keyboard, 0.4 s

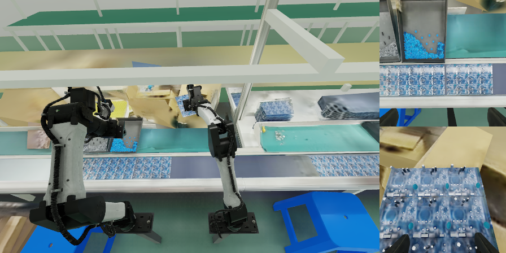R -9 657 764, -23 58 78, 95 -4 31, 68. L -330 499 403, 0 89 46, 100 1 -1, 94. Camera 793, -2 76 65, 100 2 0

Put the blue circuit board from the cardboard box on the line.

R> f1 s106 k5 q19 j1 x10
